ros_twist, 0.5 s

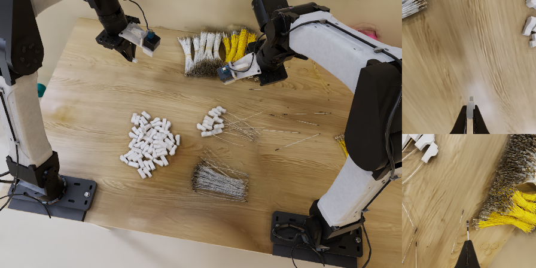R 354 -133 90, 24 12 -96, 86 43 26, 0. L 366 205 79, -11 -16 -98, -94 33 5, 9. Camera -102 -63 704, 40 6 -91, 16 -99 0

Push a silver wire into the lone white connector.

right_twist: {linear: {x: -0.009, y: 0.084, z: 0.033}, angular: {x: 0.12, y: -0.19, z: 0.24}}
right_gripper: {position: 0.000}
left_twist: {linear: {x: -0.065, y: -0.049, z: 0.029}, angular: {x: -0.16, y: 0.33, z: 0.60}}
left_gripper: {position: 0.000}
